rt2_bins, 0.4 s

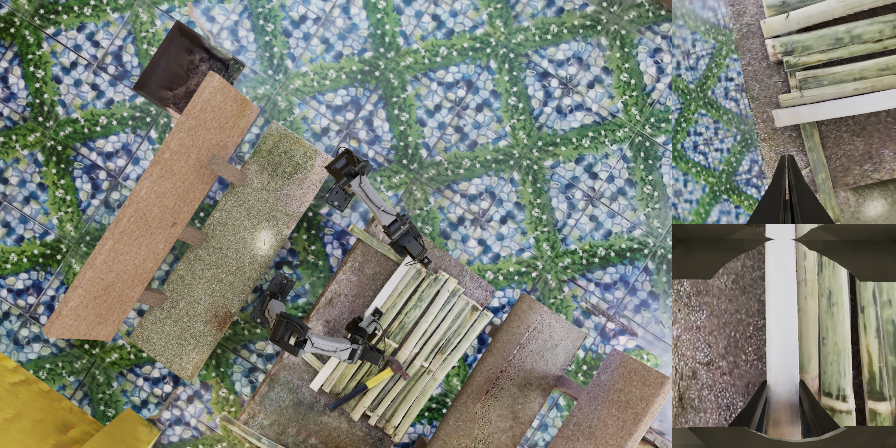R 326 -117 40, 1 48 -88, 100 -7 -3, 33. L 302 184 122, 39 -9 -92, -22 -97 0, 3. Camera 73 126 2012, -2 -1 -100, 83 55 -2

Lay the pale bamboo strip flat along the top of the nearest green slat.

0 131 125 129 128 127 130 255 128 128 128 128 128 128 247
